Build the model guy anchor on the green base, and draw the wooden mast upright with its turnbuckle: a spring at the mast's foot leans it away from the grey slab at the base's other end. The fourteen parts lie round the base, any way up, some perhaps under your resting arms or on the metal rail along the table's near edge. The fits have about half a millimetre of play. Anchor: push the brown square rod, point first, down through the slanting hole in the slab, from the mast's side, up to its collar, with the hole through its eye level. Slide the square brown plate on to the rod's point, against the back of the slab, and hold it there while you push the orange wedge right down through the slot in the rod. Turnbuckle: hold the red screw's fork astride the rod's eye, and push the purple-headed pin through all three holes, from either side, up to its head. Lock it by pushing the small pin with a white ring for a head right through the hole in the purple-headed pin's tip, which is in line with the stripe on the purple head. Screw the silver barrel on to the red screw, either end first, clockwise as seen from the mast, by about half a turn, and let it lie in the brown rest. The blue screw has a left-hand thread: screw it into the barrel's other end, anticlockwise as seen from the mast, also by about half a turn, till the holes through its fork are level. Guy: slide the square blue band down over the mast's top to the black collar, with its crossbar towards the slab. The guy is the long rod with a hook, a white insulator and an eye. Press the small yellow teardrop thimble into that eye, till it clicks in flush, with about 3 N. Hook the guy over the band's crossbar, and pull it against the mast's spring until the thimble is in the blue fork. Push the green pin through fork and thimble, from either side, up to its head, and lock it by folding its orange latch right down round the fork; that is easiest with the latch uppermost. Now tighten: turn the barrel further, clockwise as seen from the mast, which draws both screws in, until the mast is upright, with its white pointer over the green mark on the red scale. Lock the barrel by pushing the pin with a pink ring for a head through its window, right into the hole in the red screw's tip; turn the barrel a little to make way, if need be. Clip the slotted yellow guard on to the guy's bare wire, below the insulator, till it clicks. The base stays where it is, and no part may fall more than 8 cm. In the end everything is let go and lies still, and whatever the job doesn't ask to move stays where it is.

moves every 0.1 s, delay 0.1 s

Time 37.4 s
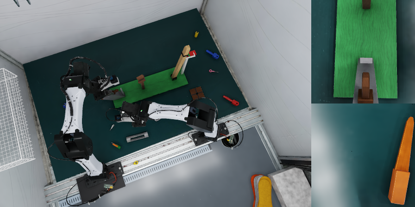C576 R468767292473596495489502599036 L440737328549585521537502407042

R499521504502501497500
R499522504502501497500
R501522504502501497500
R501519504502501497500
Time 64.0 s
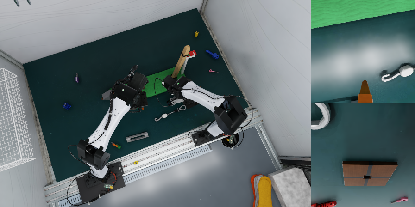C576 R546759327543588521463497593091 L476734310511599510597487519013

R494509506496506504500
R495510507496507504500
R496511508496508504500
R495510506496506503500
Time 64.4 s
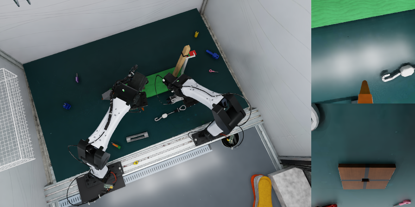C576 R546760328543588517467498594091 L476734310511599510597487519013

R494508503497504503500
R494506502497503503500
R494505501497504504500
R494505501497504503500
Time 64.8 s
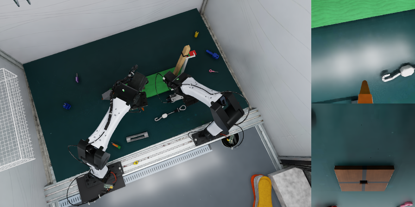C576 R546761329544589516469498595091 L476734310511599510597487519013

R495506501497503503500
R495506501497503503500
R495506500497503503500
R495506500497503503500
R496506500497503503500
R496506501497503503500
R496506501497504503500
R496506500497503503500
R495506500497503503500
R495506500497503503500
R495506500497503503500
R495506500497503503500
R495506500497503502500
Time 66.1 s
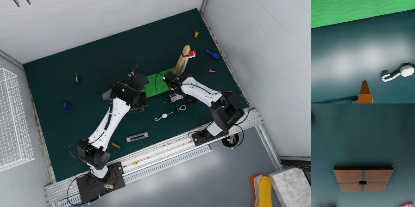C576 R546761329543589515469499595091 L476734310511599510597487519013

R496505501498503502500
R497503501
R498502501
R498501501
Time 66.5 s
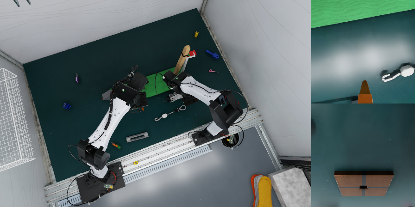C576 R545762329542590513470500595091 L476734310511599510597487519013

R498501501
R498501501
hold
hold
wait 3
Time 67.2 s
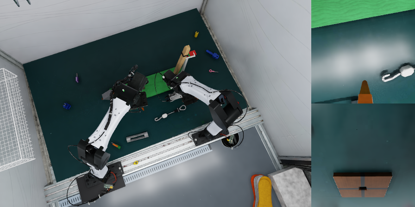C576 R545762329542590513471500596091 L476734310511599510597487519013

hold
hold
R503507501
R506514503
R509520503
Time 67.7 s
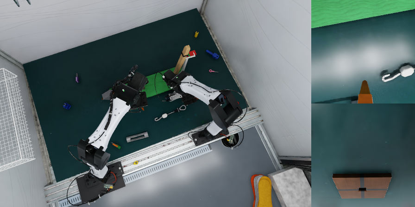C576 R545763330541590513473499596091 L476734310511599510597487519013

R511523500499498499500
R509519500499497499500
R506515501500496500500
R505513501500497500500
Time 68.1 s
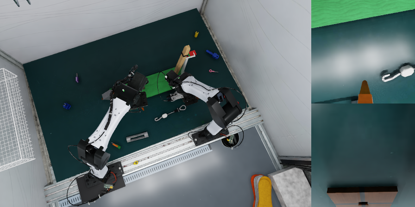C576 R547768331541591512474499597091 L476734310511599510597487519013

R506513500500497499500
R507512499499497498500
R507512499499497498500
R508511499499497498500
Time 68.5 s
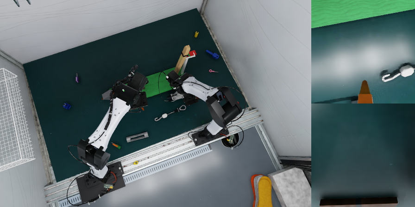C576 R548771331540591513473498596091 L476734310511599510597487519013

R507510499499497498500
R506507498499497498500
R505505498499497498500
R505503497499498498500
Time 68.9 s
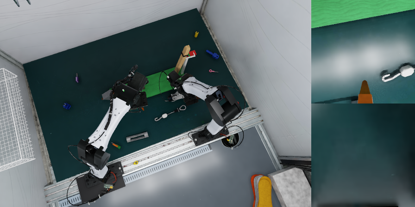C576 R549773332539591513473498596091 L476734310511599510597487519013

R506503496499498497500
R506503496499498497500
R506503496499498497500
R506503496499498497500
R506503496499498497500
R506503496499498497500
R505502496499498498500
